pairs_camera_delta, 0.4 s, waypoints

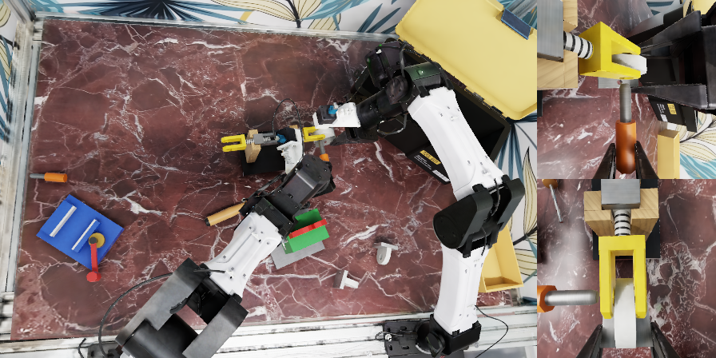R 145 -102 860, -58 30 75, -17 -95 24, 40. L 118 -24 817, 52 -38 76, 72 -28 -63, 16. Camera 857, 17 -24 -96

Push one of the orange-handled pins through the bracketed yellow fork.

R: position x=-3 y=+0 z=-6 rotation rx=+0.2 ry=-0.6 rz=+0.1 grip=-40 | L: position x=+0 y=+0 z=+0 rotation rx=+0.0 ry=+0.0 rz=+0.1 grip=-16
